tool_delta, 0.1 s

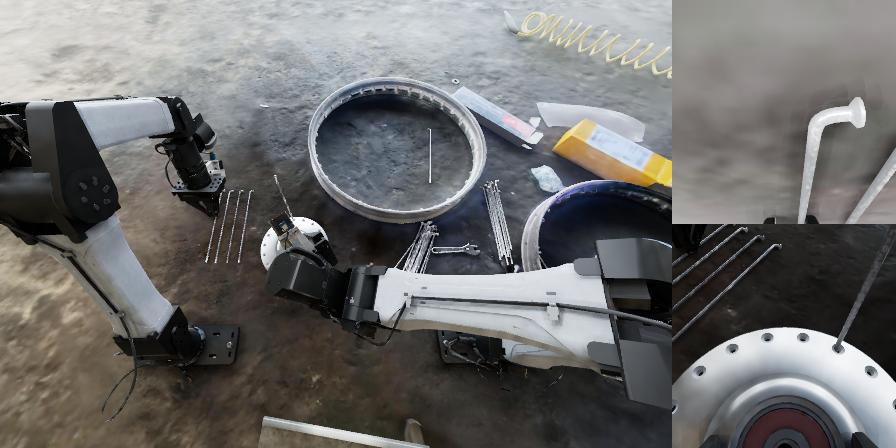R -90 480 163, -47 59 65, 81 0 59, 61. L -320 550 280, 0 93 -36, 100 0 0, 15. Camera 565, 0 91 41, 100 0 0

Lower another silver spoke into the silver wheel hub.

R492504505499497500490 L501502475499510500501
